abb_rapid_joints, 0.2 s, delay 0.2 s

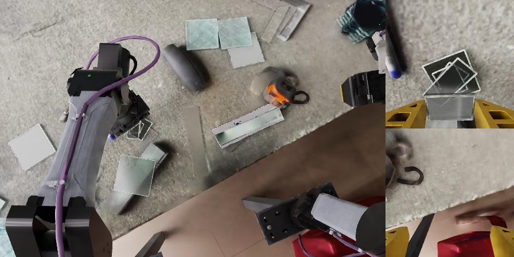R joints -48 83 71 -66 -9 -35, 212 -428 148, 24 -5 -97, -21 -98 0, 69. L joints -22 117 91 -64 0 -39, 358 81 60, 1 0 -100, 28 -96 0, 38. Camera 149 -1 755, 19 -7 -98, -36 -93 0
T_ROB_R: MoveAbsJ [-48.4,83.4,70.9,-66.0,-8.8,-35.0], vmax, fine, tool0;
T_ROB_R: g_MoveTo 69.5;
T_ROB_L: MoveAbsJ [-22.4,116.7,91.5,-64.2,-0.2,-39.0], vmax, fine, tool0;
T_ROB_L: g_MoveTo 37.7;

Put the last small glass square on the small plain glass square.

T_ROB_R: g_MoveTo 69.9;
T_ROB_L: MoveAbsJ [-22.2,119.6,91.4,-62.7,0.0,-39.2], vmax, fine, tool0;
T_ROB_L: g_MoveTo 0.0;
